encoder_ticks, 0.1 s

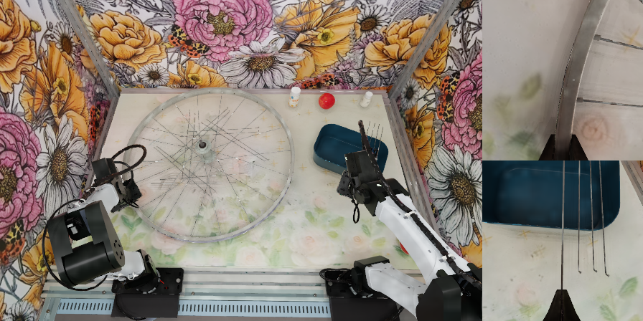R joints 12 63 41 -40 18 30, 267 -300 126, 51 -22 -83, -37 -93 1, 1. L joints 23 82 34 -19 2 -10, 261 414 24, 37 12 -92, 53 -84 10, 13. Camera -124 29 928, 51 1 -86, 2 -100 -1
2189,2765,2517,1596,2258,2385,1,2314,2979,2430,1829,2070,1934,13

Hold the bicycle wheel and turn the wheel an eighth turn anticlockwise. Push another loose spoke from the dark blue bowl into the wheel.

2300,2760,2507,1580,2304,2455,0,2314,2979,2430,1829,2070,1934,8
